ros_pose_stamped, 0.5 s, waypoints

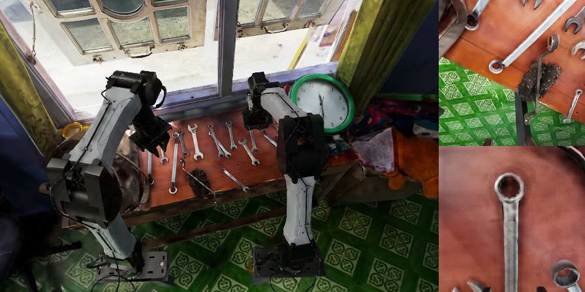R 464 -163 47, 18 3 -98, 10 -99 -1, 32. L 284 146 189, -12 -13 -98, 71 -70 1, 23. Camera -99 -10 848, 52 -2 -86, -3 -100 1
right_pose: {position: {x: 0.4640, y: -0.1633, z: 0.0467}, orientation: {x: -0.994, y: -0.052, z: -0.093, w: 0.010}}
right_gripper: {position: 0.0322}
left_pose: {position: {x: 0.2840, y: 0.1457, z: 0.1887}, orientation: {x: 0.919, y: 0.385, z: -0.080, w: 0.036}}
left_gripper: {position: 0.0233}

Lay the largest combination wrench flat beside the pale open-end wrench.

right_pose: {position: {x: 0.4633, y: -0.1619, z: 0.0378}, orientation: {x: -0.994, y: -0.050, z: -0.092, w: 0.010}}
right_gripper: {position: 0.0324}
left_pose: {position: {x: 0.2856, y: 0.1455, z: 0.1872}, orientation: {x: 0.919, y: 0.384, z: -0.084, w: 0.033}}
left_gripper: {position: 0.0242}
